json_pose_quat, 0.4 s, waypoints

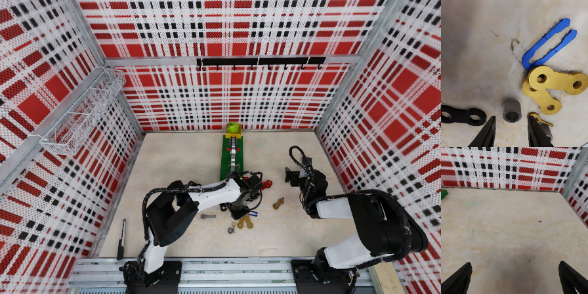R 394 -314 99, 94 -8 -34, -6 -100 7, 93. L 213 -6 39, 1 -1 -100, -87 -50 0, 34. Camera -50 52 806, 64 0 -77, -1 -100 -1
{"right": {"position": [0.394, -0.314, 0.099], "rotation": [0.046, 0.819, -0.004, 0.571], "gripper": 0.093}, "left": {"position": [0.213, -0.006, 0.039], "rotation": [0.002, 0.866, -0.500, 0.004], "gripper": 0.034}}

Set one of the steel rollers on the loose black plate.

{"left": {"position": [0.209, -0.001, 0.018], "rotation": [-0.002, 0.866, -0.500, -0.005], "gripper": 0.033}}
